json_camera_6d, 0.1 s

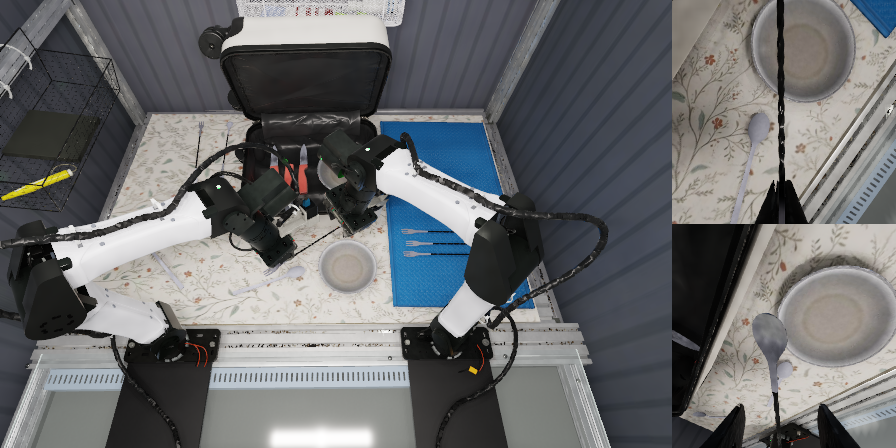R 11 3 790, -24 47 85, 57 78 -27, 49. L -102 68 761, 34 44 83, 58 60 -55, 6. Camera 827, 1 -52 -86
{"right": {"position": [0.011, 0.003, 0.790], "rotation": [0.787, -0.417, 0.454, 0.568, 0.777, -0.271], "gripper": 0.049}, "left": {"position": [-0.102, 0.068, 0.761], "rotation": [0.738, -0.673, 0.053, 0.583, 0.596, -0.552], "gripper": 0.006}}

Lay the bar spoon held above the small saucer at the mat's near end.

{"right": {"position": [0.000, 0.014, 0.799], "rotation": [0.777, -0.404, 0.483, 0.570, 0.777, -0.268], "gripper": 0.050}, "left": {"position": [-0.101, 0.072, 0.764], "rotation": [0.742, -0.667, 0.060, 0.583, 0.599, -0.550], "gripper": 0.000}}
